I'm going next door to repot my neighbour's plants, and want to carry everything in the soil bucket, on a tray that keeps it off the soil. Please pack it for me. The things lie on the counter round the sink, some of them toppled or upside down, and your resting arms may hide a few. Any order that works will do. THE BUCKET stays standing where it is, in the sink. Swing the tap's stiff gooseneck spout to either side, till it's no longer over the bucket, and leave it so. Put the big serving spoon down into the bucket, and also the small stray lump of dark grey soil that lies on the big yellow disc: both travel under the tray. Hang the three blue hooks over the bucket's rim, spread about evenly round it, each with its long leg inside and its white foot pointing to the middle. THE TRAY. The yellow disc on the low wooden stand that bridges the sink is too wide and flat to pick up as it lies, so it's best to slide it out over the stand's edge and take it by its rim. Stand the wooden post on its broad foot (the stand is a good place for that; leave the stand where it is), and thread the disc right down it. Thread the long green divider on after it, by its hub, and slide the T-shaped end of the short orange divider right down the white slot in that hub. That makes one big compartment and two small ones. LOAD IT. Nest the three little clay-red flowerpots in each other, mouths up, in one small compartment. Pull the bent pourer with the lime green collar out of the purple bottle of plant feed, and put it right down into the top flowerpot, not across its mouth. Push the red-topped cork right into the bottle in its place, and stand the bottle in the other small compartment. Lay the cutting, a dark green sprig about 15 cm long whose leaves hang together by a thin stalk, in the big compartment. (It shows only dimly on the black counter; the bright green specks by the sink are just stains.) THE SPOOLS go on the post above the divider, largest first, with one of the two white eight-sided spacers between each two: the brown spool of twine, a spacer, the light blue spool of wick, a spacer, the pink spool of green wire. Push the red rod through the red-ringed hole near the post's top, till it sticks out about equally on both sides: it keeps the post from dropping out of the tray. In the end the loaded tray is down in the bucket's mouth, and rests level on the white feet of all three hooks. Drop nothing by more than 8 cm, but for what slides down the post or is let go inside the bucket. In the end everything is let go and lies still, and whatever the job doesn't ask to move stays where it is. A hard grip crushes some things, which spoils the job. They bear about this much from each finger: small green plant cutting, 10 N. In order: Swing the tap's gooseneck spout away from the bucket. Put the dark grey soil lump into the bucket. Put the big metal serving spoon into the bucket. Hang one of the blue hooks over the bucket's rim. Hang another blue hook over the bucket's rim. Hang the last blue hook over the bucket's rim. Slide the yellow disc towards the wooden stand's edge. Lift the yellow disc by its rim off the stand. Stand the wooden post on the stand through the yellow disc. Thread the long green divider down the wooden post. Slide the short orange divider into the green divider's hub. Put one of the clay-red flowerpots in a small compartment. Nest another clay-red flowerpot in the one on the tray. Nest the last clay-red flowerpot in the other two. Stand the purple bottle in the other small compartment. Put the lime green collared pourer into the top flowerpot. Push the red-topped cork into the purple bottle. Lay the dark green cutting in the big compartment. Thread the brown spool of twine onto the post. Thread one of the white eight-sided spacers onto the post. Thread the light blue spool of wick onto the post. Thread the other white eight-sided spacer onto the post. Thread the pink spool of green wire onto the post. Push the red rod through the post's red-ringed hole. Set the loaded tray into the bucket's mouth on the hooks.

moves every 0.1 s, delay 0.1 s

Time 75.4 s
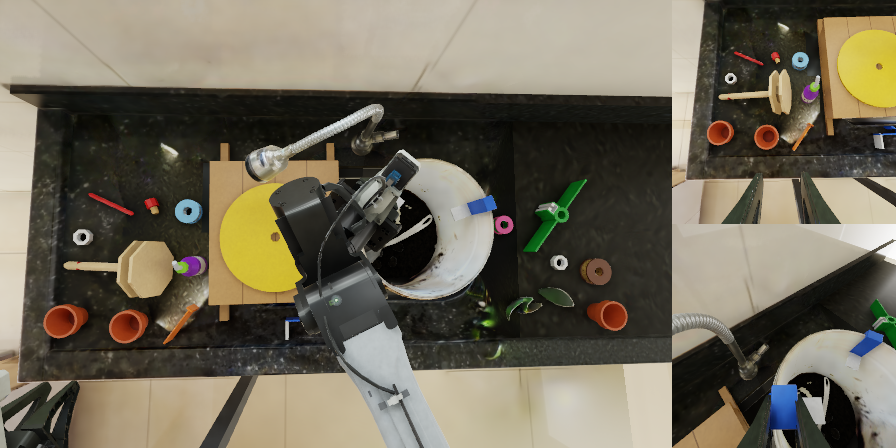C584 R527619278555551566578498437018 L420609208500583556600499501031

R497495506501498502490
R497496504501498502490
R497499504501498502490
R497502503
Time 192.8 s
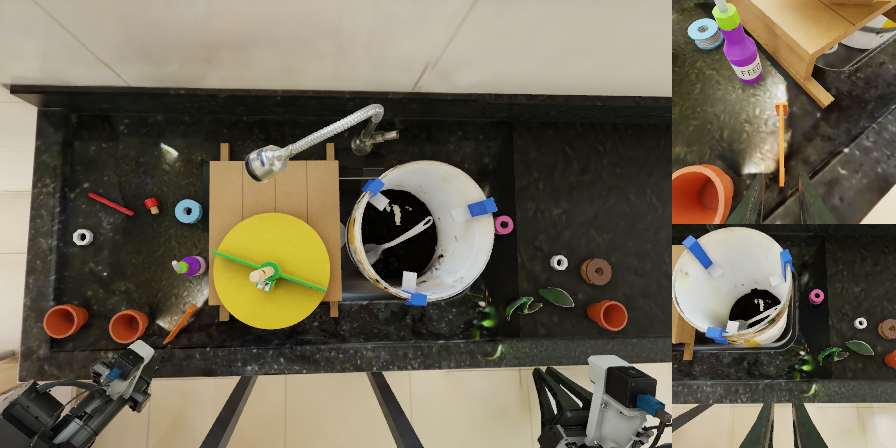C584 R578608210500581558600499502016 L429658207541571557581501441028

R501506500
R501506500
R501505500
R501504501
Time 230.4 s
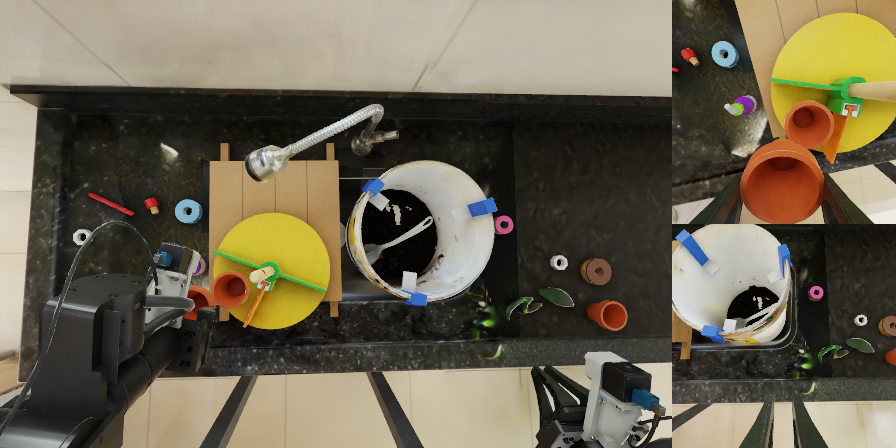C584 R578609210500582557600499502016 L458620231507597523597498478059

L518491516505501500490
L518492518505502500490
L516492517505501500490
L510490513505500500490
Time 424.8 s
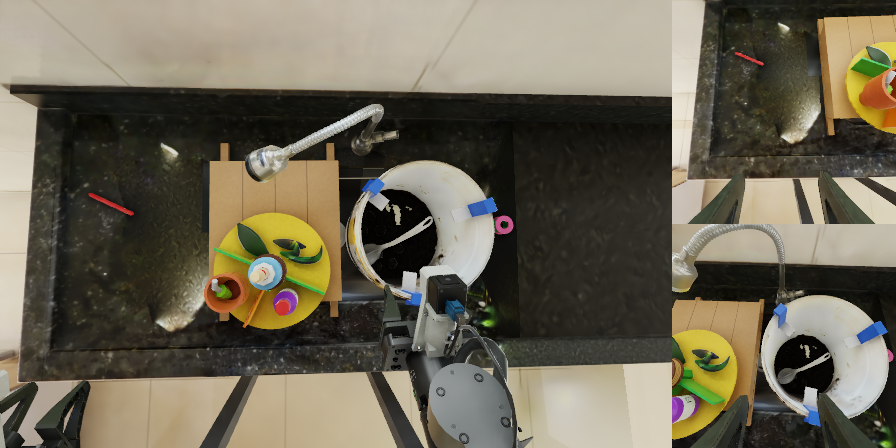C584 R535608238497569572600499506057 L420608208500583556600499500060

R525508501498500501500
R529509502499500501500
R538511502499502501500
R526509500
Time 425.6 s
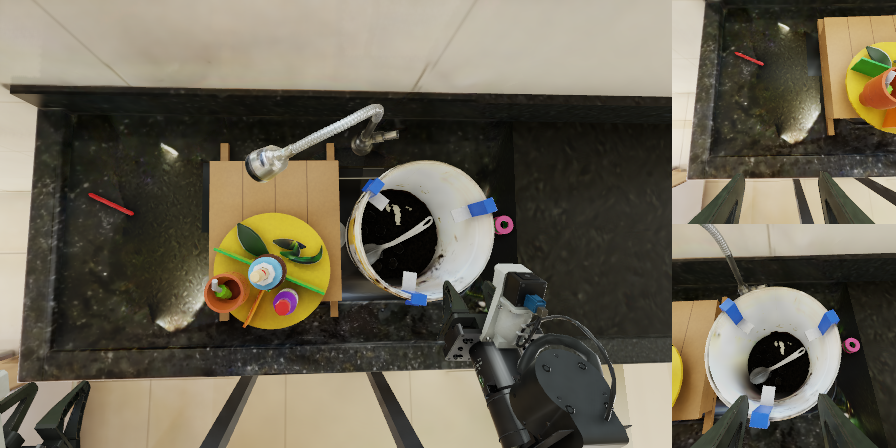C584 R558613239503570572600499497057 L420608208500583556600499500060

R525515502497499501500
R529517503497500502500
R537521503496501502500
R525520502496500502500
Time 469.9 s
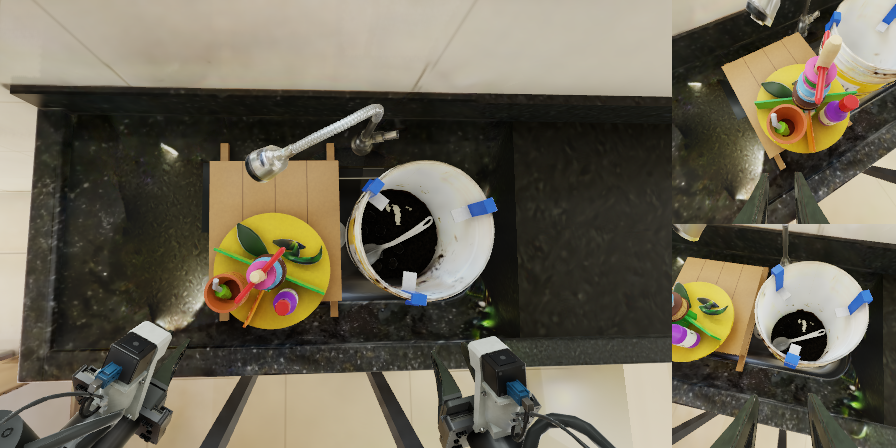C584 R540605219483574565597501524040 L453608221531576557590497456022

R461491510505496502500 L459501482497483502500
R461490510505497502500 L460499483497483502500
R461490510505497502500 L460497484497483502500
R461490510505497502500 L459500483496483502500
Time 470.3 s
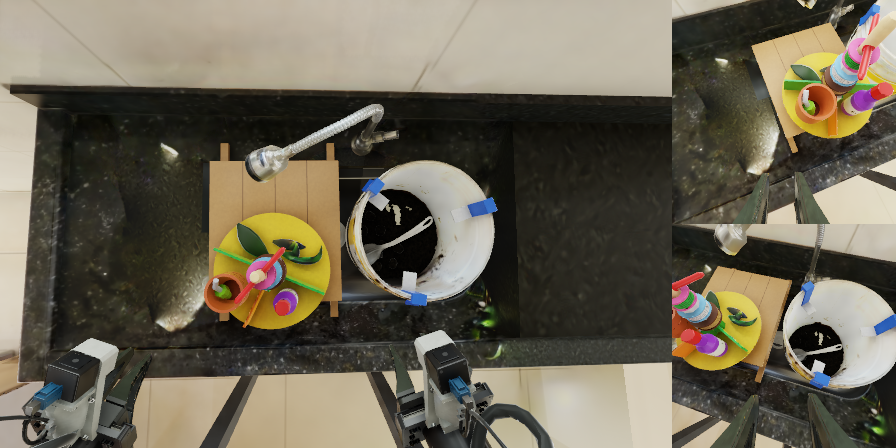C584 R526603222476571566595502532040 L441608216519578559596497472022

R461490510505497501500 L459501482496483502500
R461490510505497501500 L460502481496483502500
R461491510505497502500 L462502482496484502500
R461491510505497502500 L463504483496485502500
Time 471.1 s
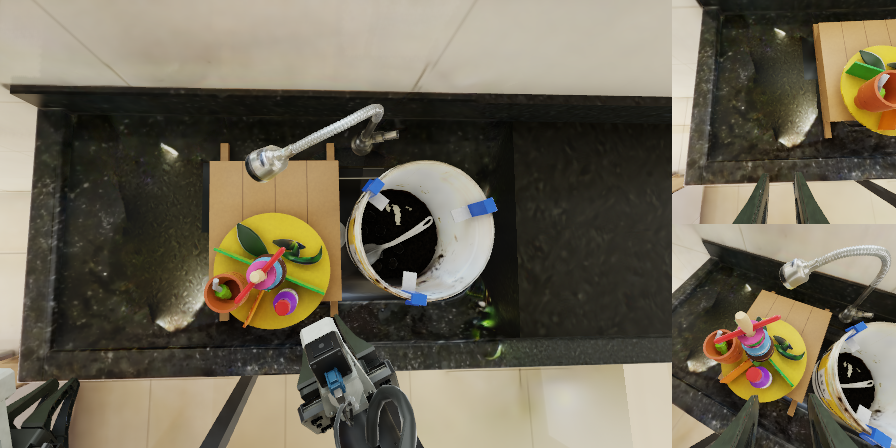C584 R498600228464565568589501546040 L422608209501581558600500499022

R474493507504498501500 L494502495
R479496508504498501500 L494502495
R480496510504498501500 L495502495
R478498510504498500500 L496501497
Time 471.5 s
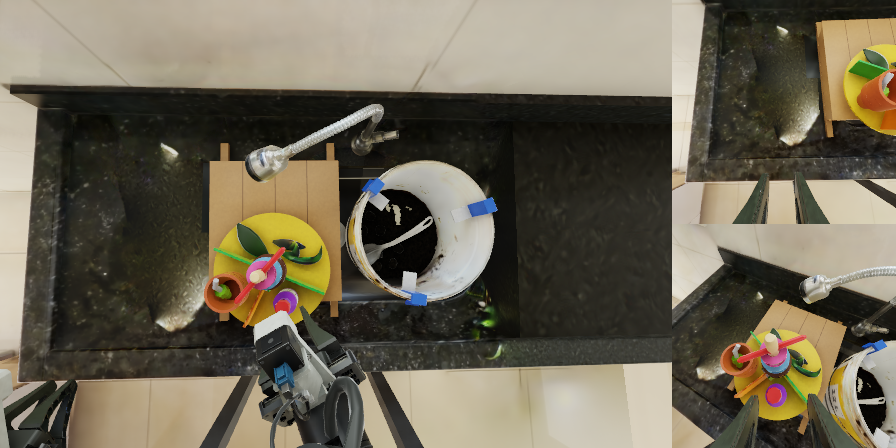C584 R490599231461562568587501549040 L421608208500582557600500501022

R480499507503498499500 L498501499
R484498506503498499500
R489496505504499500500
R494498506503499500500
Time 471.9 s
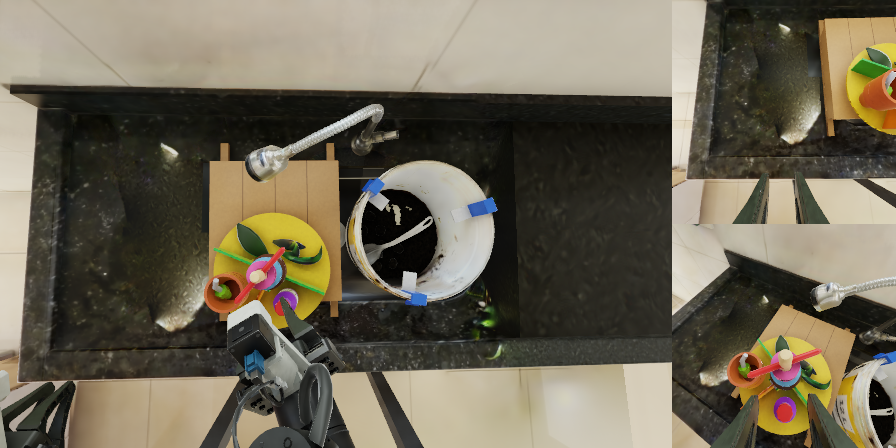C584 R485600233459561568586500551040 L420609208500582557600500501022

R497501506
R498504507500500499500
R499505509
R499504509
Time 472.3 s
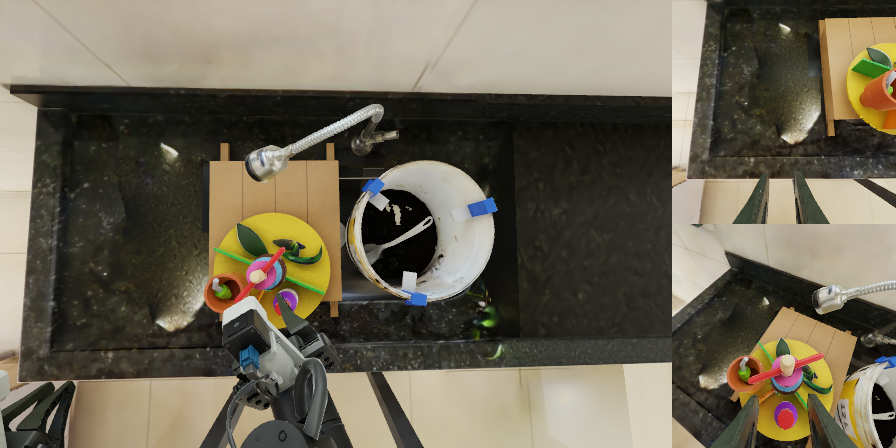C584 R484601234459562568586500551040 L420609208500582557600500501022

R499502507500499500500
R500500506
R499498504
R498498503
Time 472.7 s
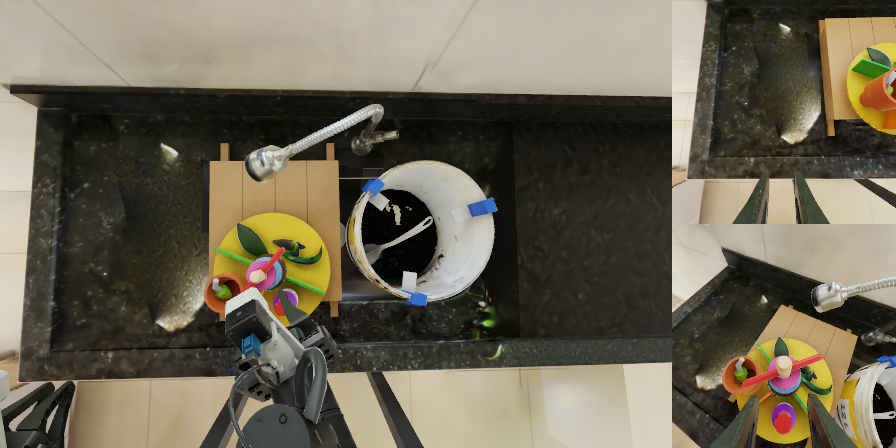C584 R484602235460562567586500551040 L420609208500582557600500501022

R498498503
R498498503
R499498503
R499498502
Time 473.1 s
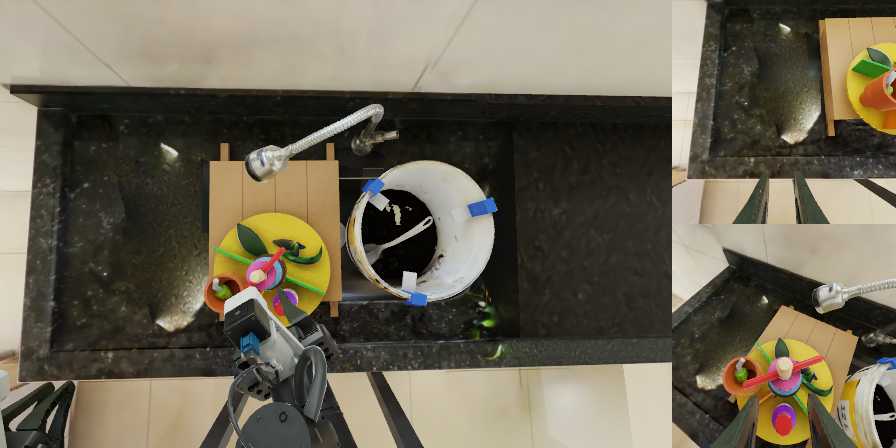C584 R484602235459562567586500552040 L420609208500582557600500501022

hold
hold
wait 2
R497505506
R494509510
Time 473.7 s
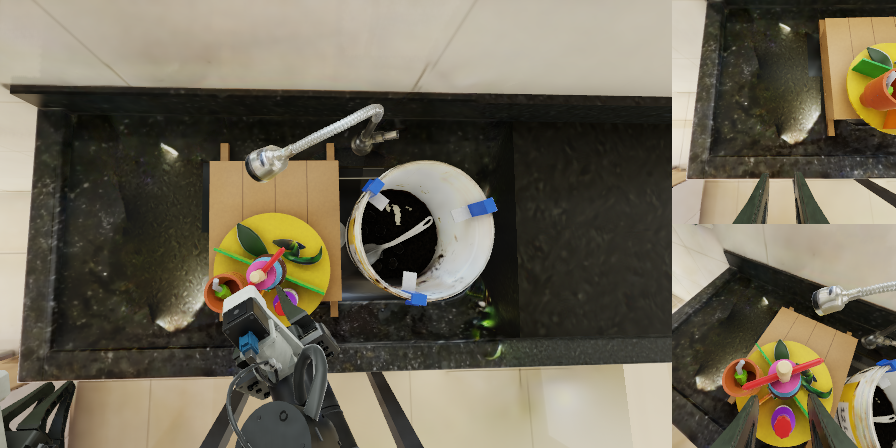C584 R484602236459561568585500552040 L420609208500582557600500501022

R494511509
R495511507
R496507507
R496505507
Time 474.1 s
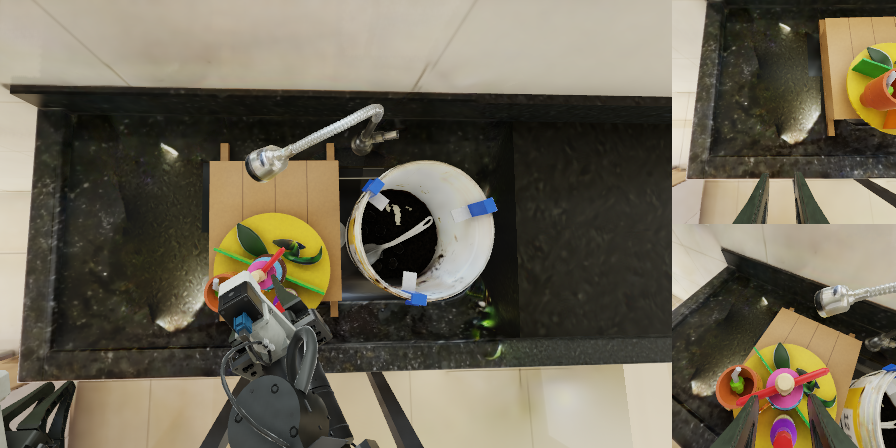C584 R482606239459561567585500552040 L420609208500582557600500501022

R496505506
R497505506
R497505506
R497505506
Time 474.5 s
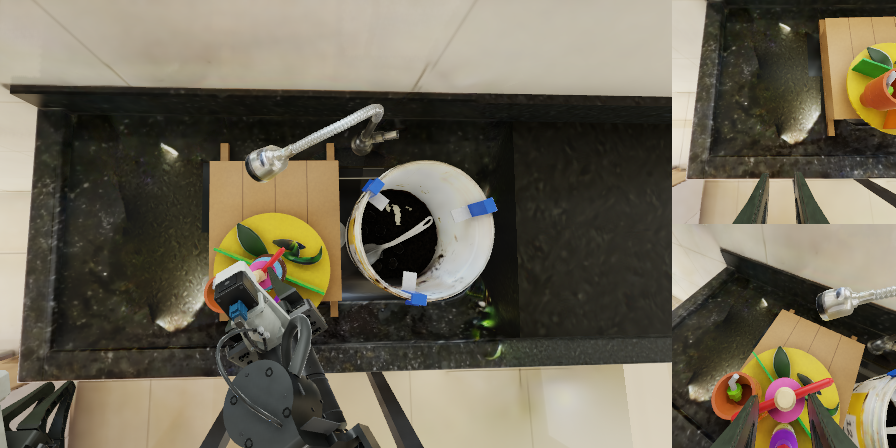C584 R480607242459561568585500552040 L420609208500582557600500501022

R498505504
R499503502
hold
hold
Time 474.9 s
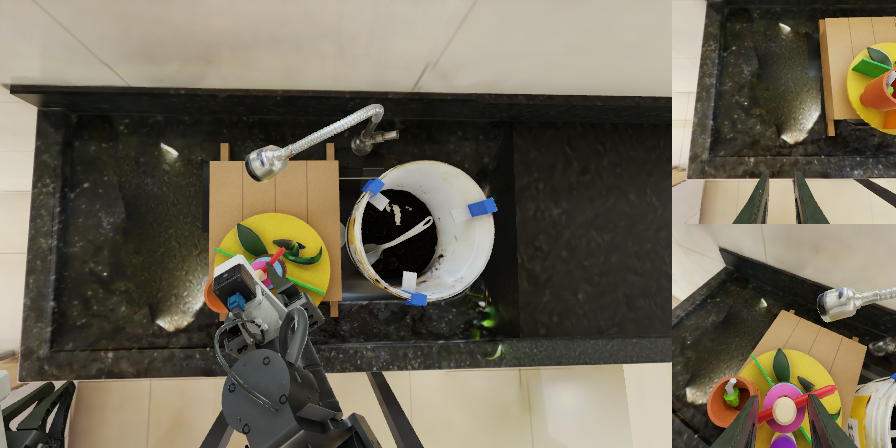C584 R480608242459562567585500552040 L420609208500582557600500501022

hold
R500500500500501500460
R500500500500501500460
R500500500500501500486
R500500500500500500486
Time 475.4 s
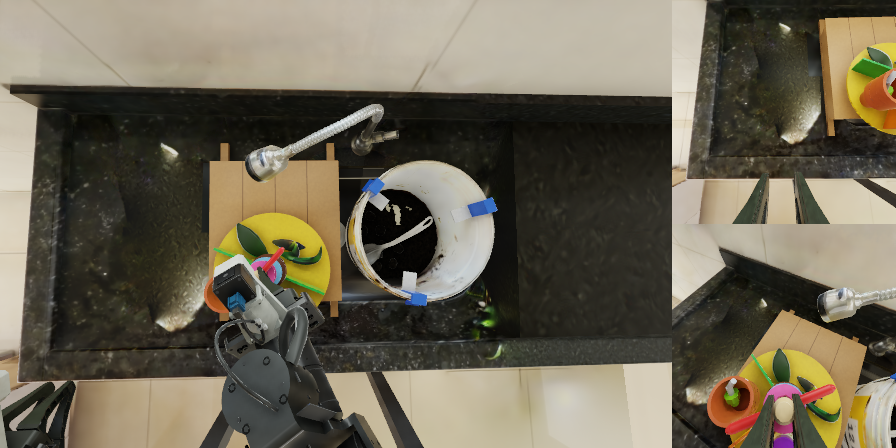C584 R480608243459562567585500552015 L420609208500582557600500501022

R500500500500500500486
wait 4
R501494498499500500490
R502488496498500499490
R502478497
R501468498
R499457500502500502490
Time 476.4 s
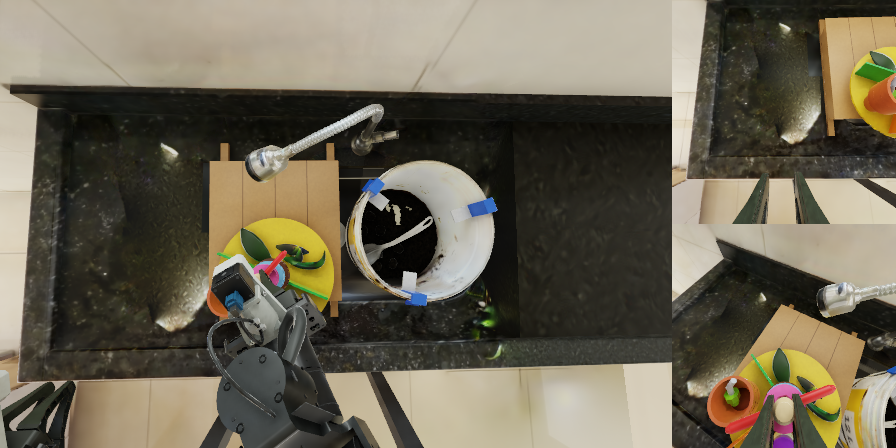C584 R481608241462567564585499552015 L420609208500582557600500501022

R498446502504500504490
R496433504507500506490
R496425504508500507490
R502424505508502507490
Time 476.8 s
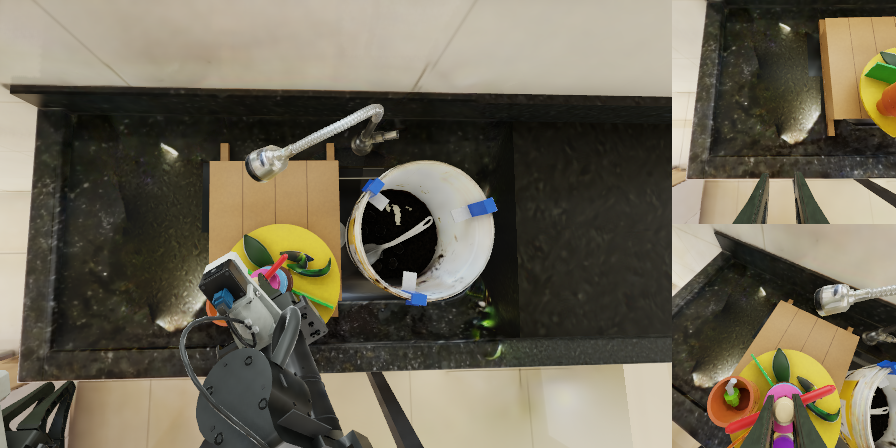C584 R481598241464570562585499552015 L420609208500582557600500501022

R508428505508503506490
R523443506507505506490
R536455507507508505490
R540464504506508504490
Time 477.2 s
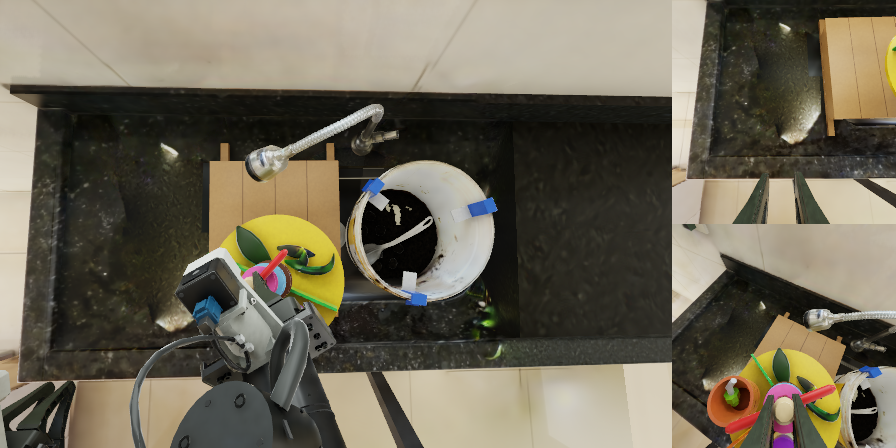C584 R485587244465569564587499549016 L420609208500582557600500501022

R543462503507508505490
R544459502509508507490
R537460499509506507490
R538464499508506506490
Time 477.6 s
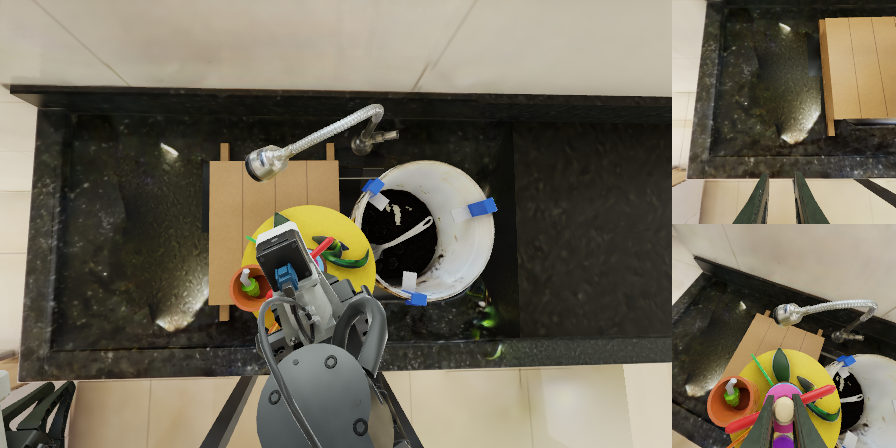C584 R499586248472568567592499539016 L420609208500582557600500501022

R539468499507507505490
R533471497507505505490
R537471498507506504490
R540470499508507504490
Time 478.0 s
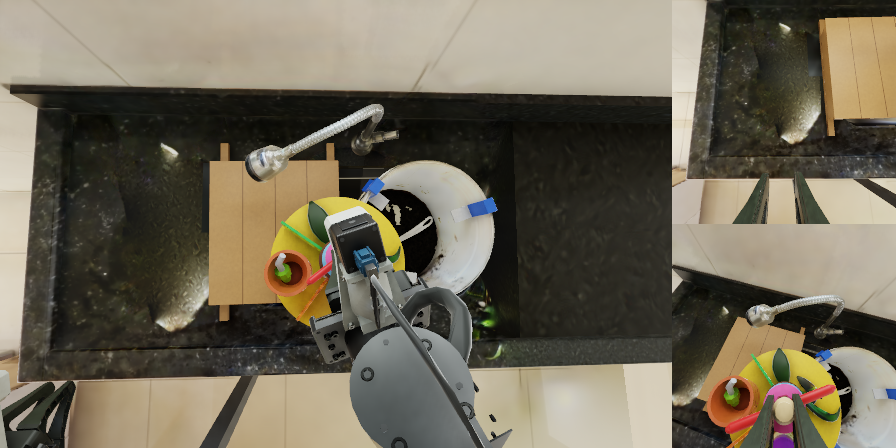C584 R509586251477568569595500532016 L420609208500582557600500501022

R536468498508506504490
R538468499508507504490
R539468499509507503490
R535469497508506503490
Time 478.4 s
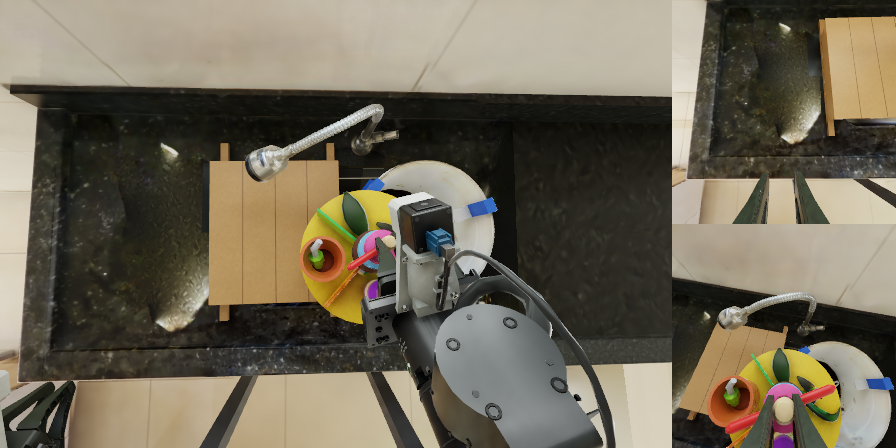C584 R522586254483568571597500523016 L420609208500582557600500501022

R537469500509507502490
R537468504509507502490
R535468504509507502490
R537468505509507502490
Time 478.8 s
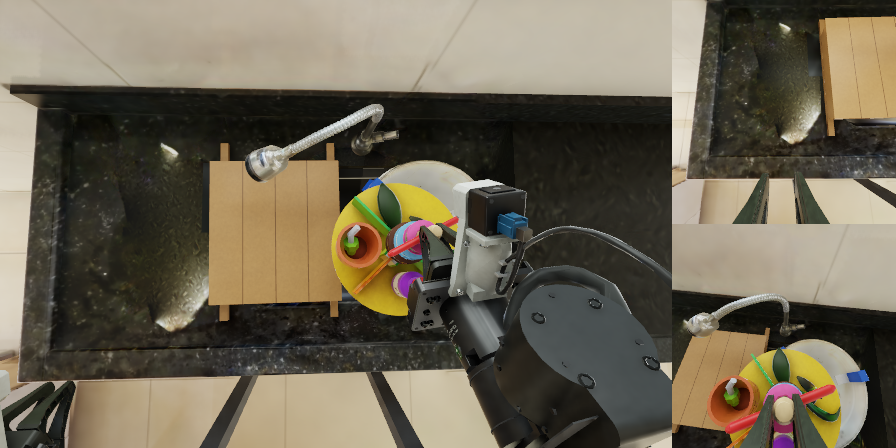C584 R535585257491568573599500513016 L420609208500582557600500501022

R538468506509508501490
R535468506509507501490
R529478502509506501490
R523488498509504501490
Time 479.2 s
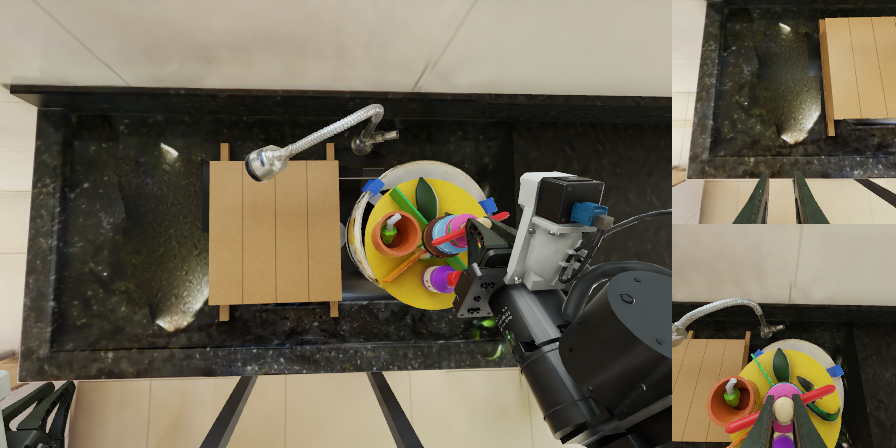C584 R547585259498567574600499504016 L420609208500582557600500501022

R513501496507502501490
R506507489503500500490
R501499489505499501490
R499483491508499501490
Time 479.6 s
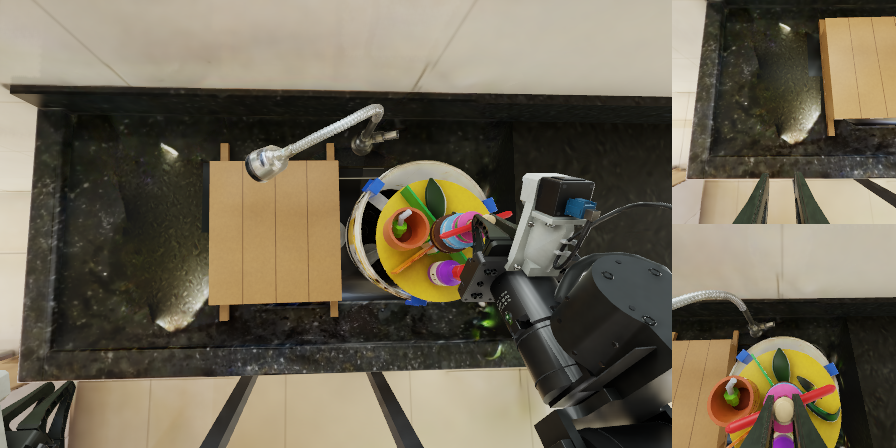C584 R550596260500569572600499501016 L420609208500582557600500501022

R500478492509499501490
R500477491508499501490
R500478492508499501490
R500479491508499501490
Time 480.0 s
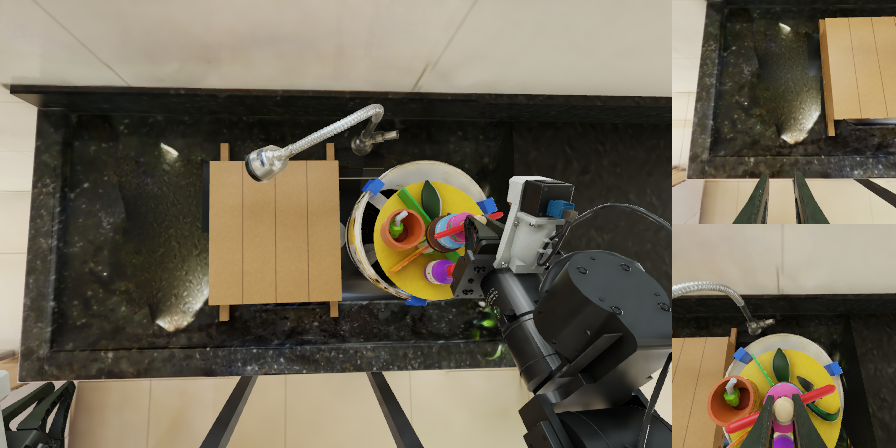C584 R550599260500569572600498502016 L420609208500582557600500501022

R500478492508500501490
R500478492508500501490
R499474494510500502490
R499473496511500502490
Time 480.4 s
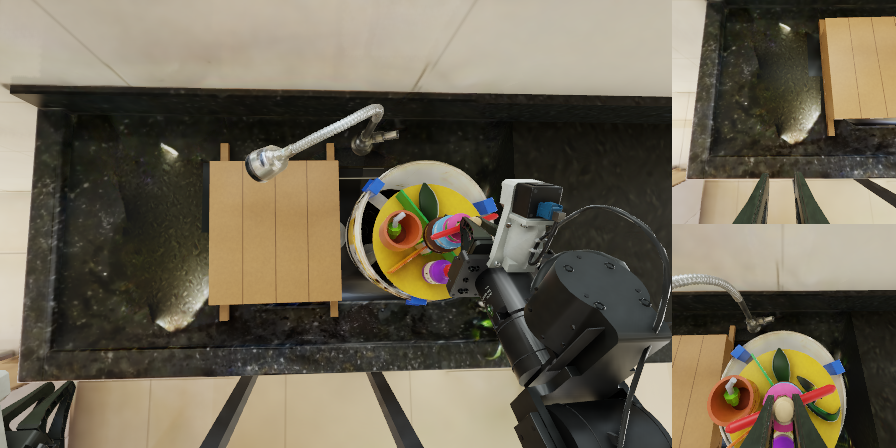C584 R550601261500568573600499502016 L420609208500582557600500501022

R500474495510500501490
R500474493508499501490
R500474492507500501490
R500472493508500501490
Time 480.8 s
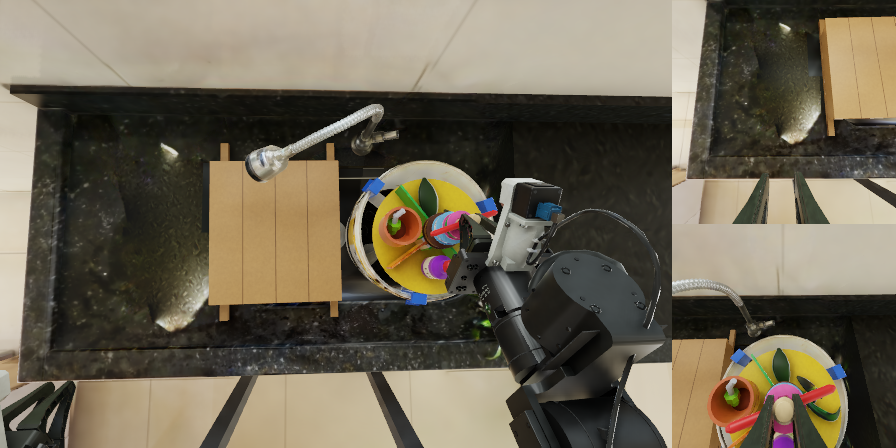C584 R550601261500567574600499502016 L420609208500582557600500501022

R500472492507500501490
R500472492507500501490
R500473493507500501490
R500477495506500501490
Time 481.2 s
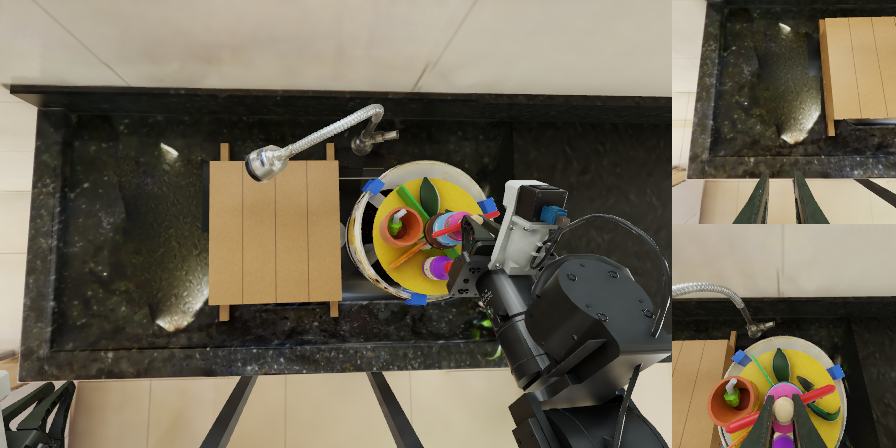C584 R550598260500565576600499502016 L420609208500582557600500501022

R500487497504500501490
R499497500
R499503501
R499504501
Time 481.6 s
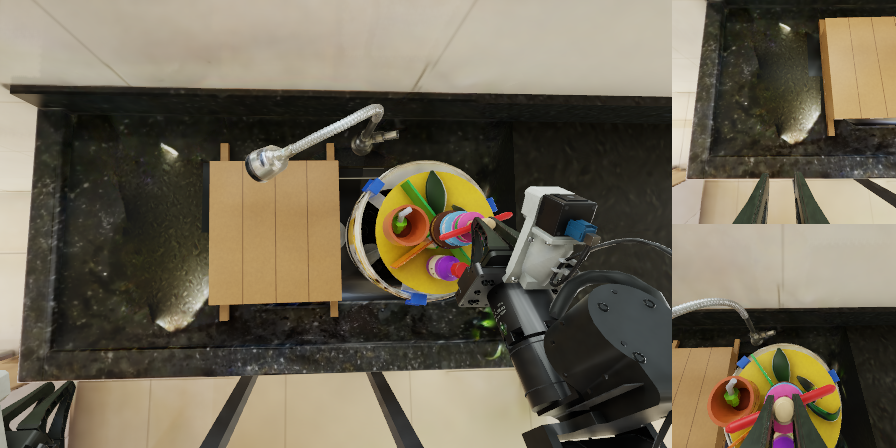C584 R550593259499561579600499501016 L420609208500582557600500501022

R500503501
R500503501
R498505502
R496507503
R495509503500500500490
R497512503
R497514502
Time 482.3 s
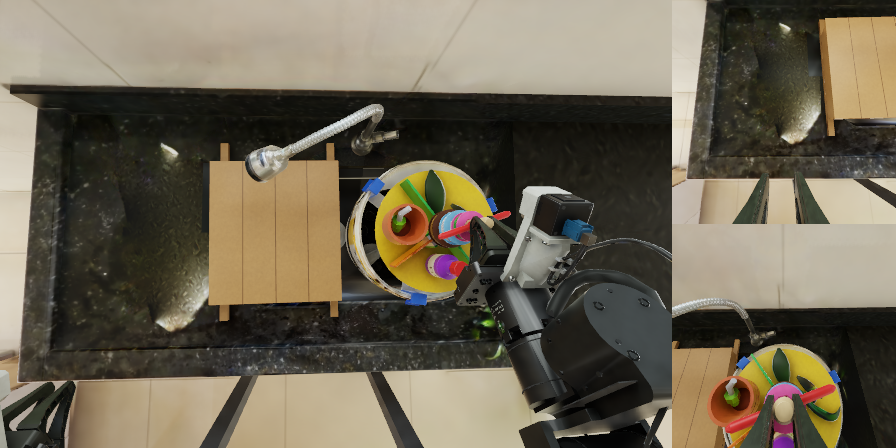C584 R550595260499560580600499502016 L420609208500582557600500501022

R497513502
R497511502
R497511502
R497512502
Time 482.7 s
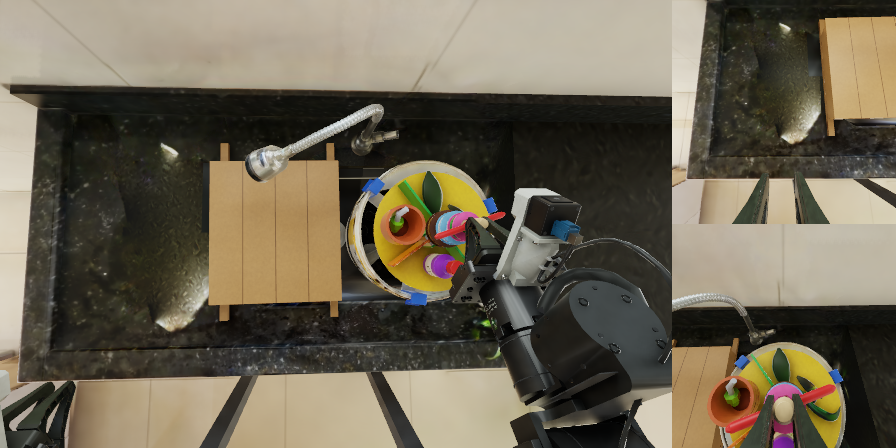C584 R550597260499560580600499502016 L420609208500582557600500501022

R497513501
R497513501
R497511502
R497512502
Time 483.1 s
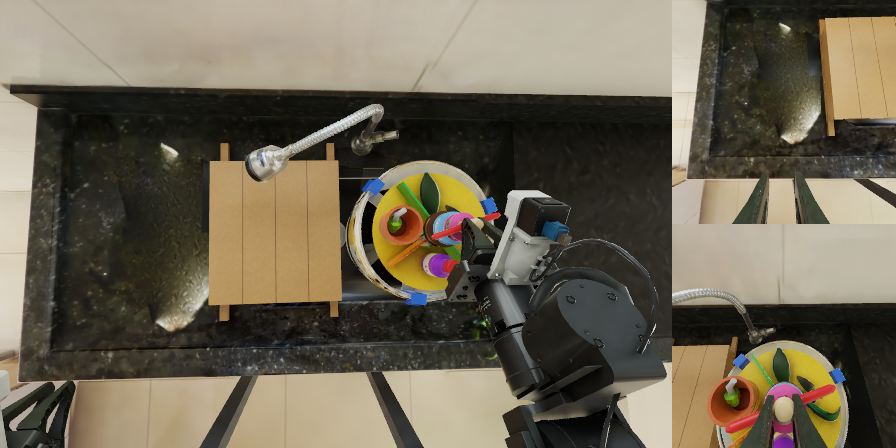C584 R550600260499561579600499502016 L420609208500582557600500501022

R497512502
R497512502
R497513501
R497514502
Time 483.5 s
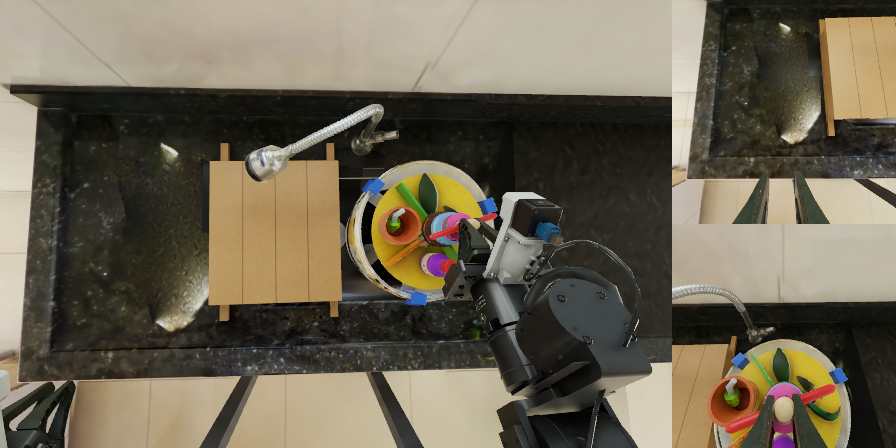C584 R550602260499560580600499502016 L420609208500582557600500501022

R497513502
R497514502
R497515502
R497515502
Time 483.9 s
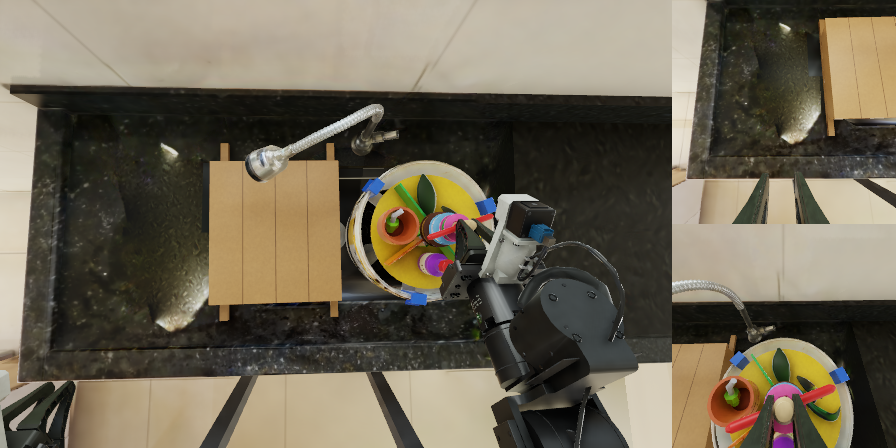C584 R550604260499560580600499502016 L420609208500582557600500501022

R497516502
R497517502
R497516502
R497517502
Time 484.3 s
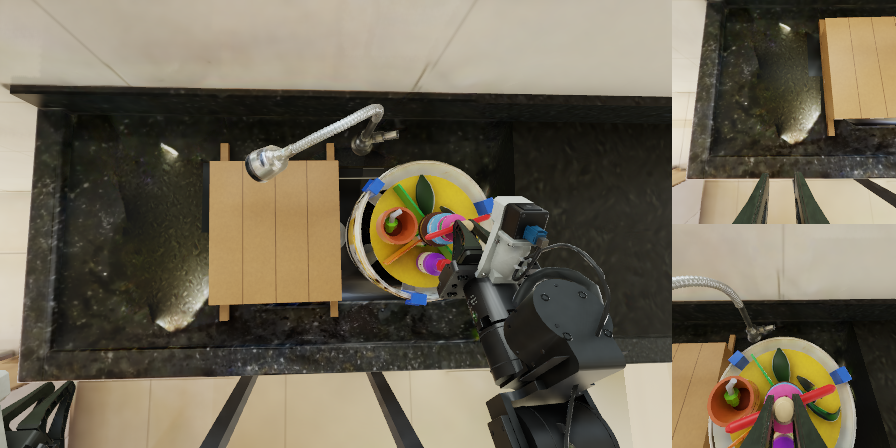C584 R550606260499560580600499502016 L420609208500582557600500501022

R497518502
R497518503
R497519502
R497520502
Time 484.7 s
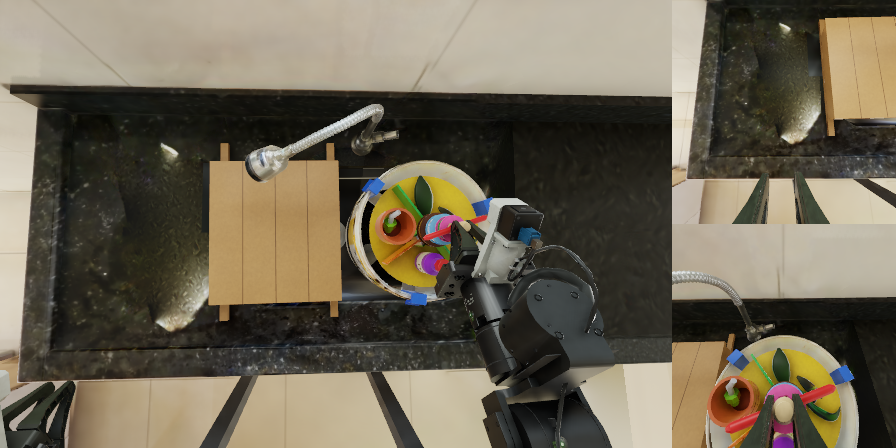C584 R550608260499559581600499502016 L420609208500582557600500501022

R497520502
R497521502497500499490
R497521503
R497520503
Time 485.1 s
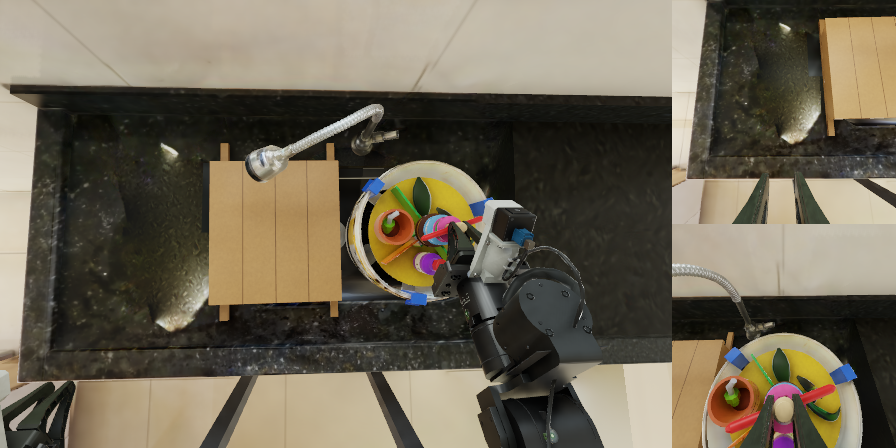C584 R550611260499559581600499502016 L420609208500582557600500501022

R497520502
R497520502
R497520502
R497517502
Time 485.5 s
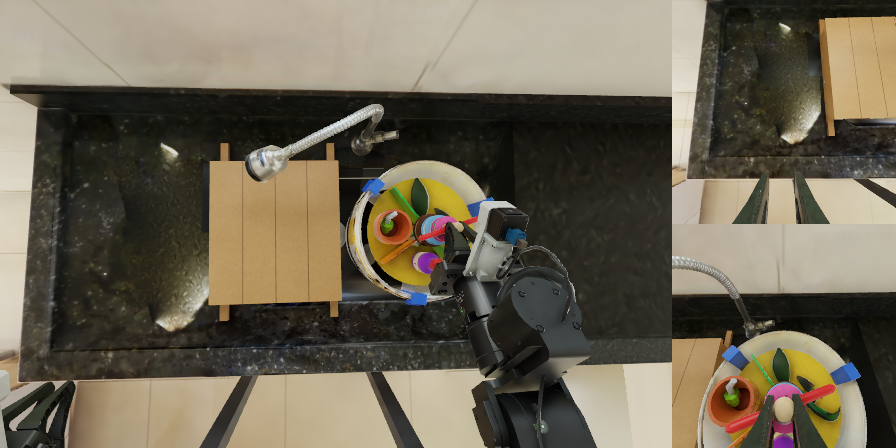C584 R550613260499559581600499502016 L420609208500582557600500501022

R497515501
R497513502
R497512502
R497512502
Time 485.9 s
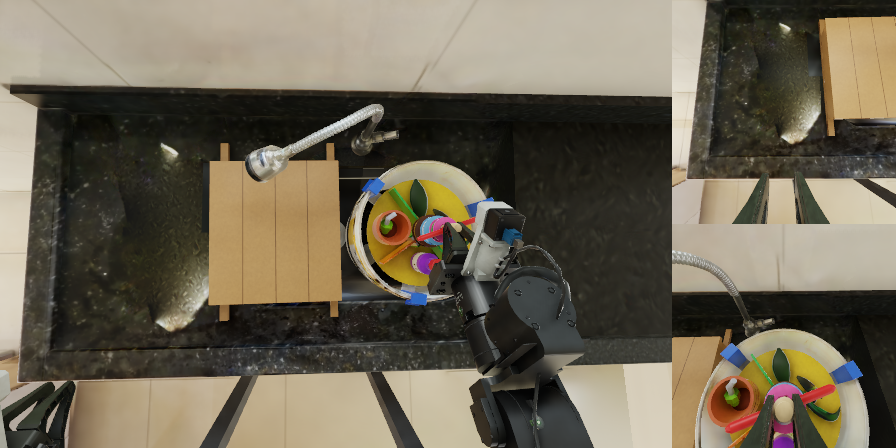C584 R550614260499560580600499502016 L420609208500582557600500501022

R497512502
R498510501
R500507500
R500505500
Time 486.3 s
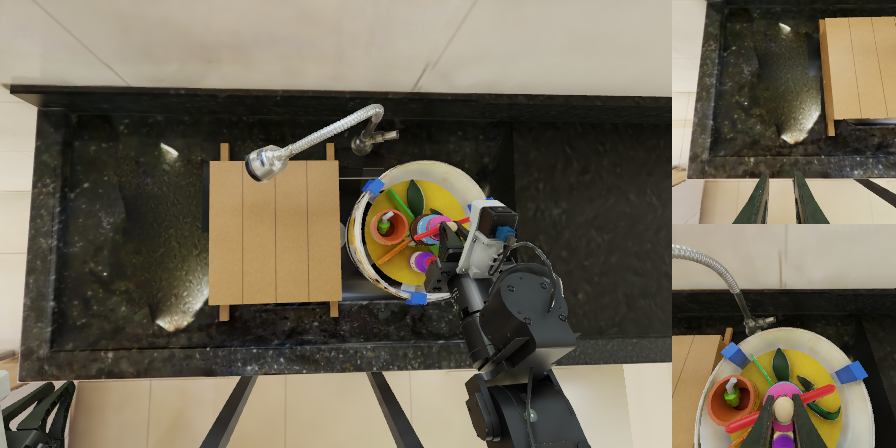C584 R549616260499560580600499502016 L420609208500582557600500501022

R500505500
R501504500
R501504500
R501504500
R501504500
R501503500
R501503500
R501502500
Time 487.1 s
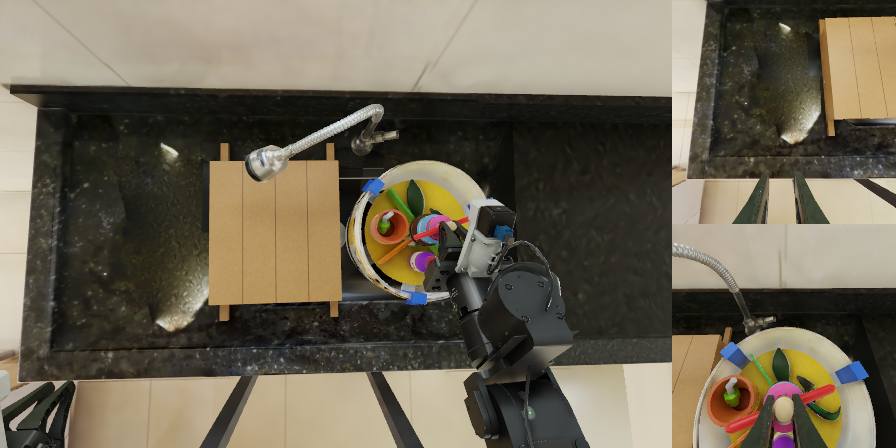C584 R549617261499561580600499502016 L420609208500582557600500501022

R500501499
R500500499
R500500499500500500525
R500500499500500500525
R500500499500500500519
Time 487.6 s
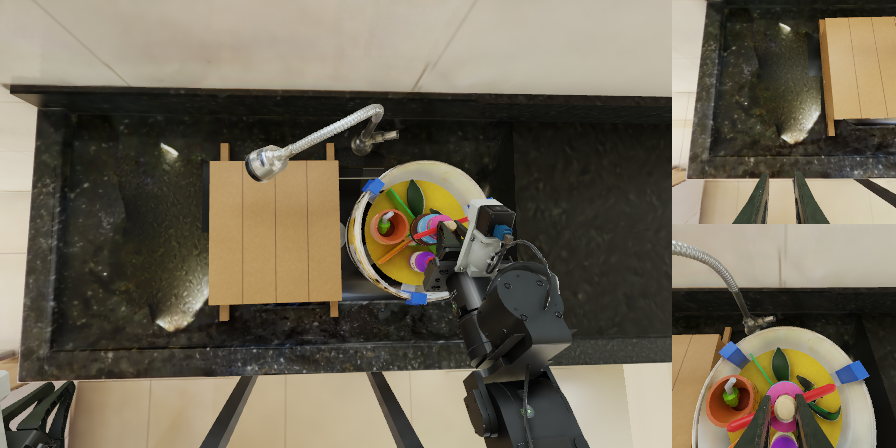C584 R549617261499561580600499502039 L420609208500582557600500501022

hold
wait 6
R500481493501500500500
R501460488503500501500
R508456478503500501500
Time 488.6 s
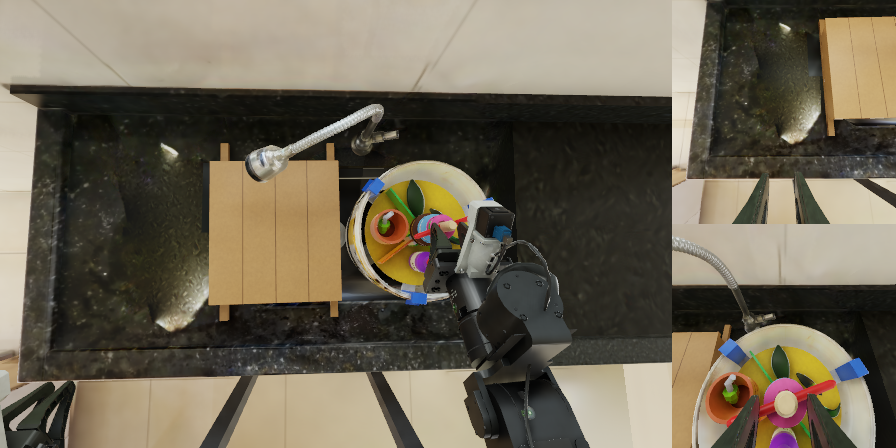C584 R550617258499564577600499502040 L420609208500582557600500501022

R515455475504499501500
R514470482503499501500
R517486479
R519499472
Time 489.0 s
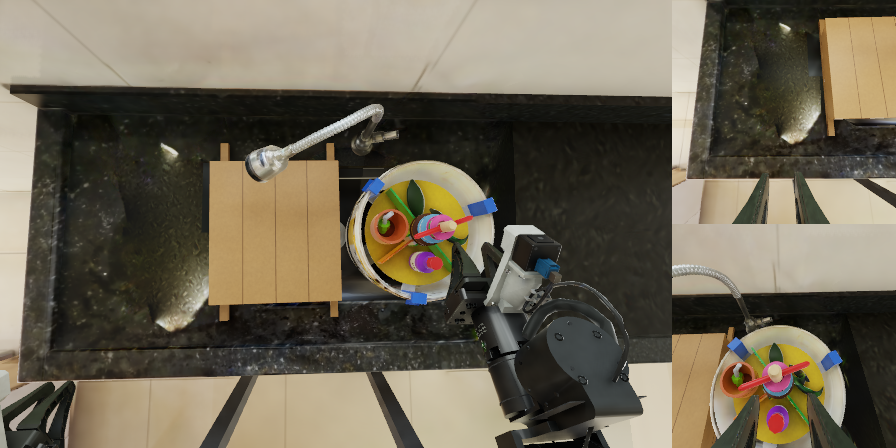C584 R553604251500559581600500500040 L420609208500582557600500501022

R519504468498497500500
R519502467498497499500
R516502468498496499500
R515503470498496499500
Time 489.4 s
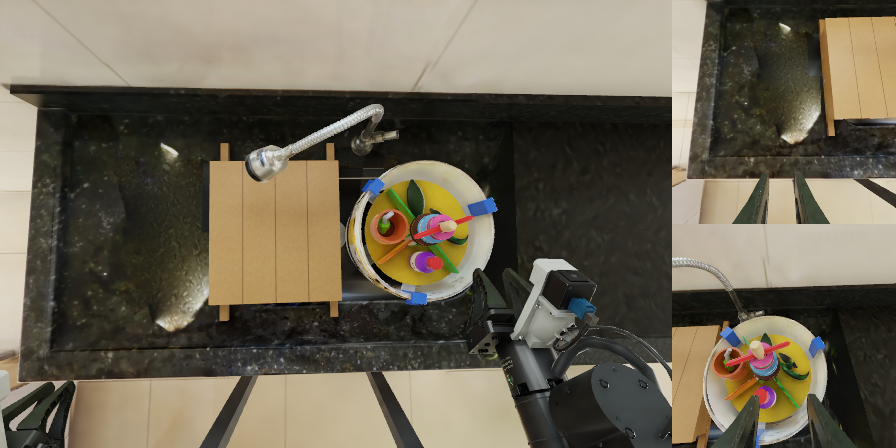C584 R560604241501560580600499499040 L420609208500582557600500501022

R510503478499496500500
R508505482499496500500
R507507483498496500500
R507507483498497500500
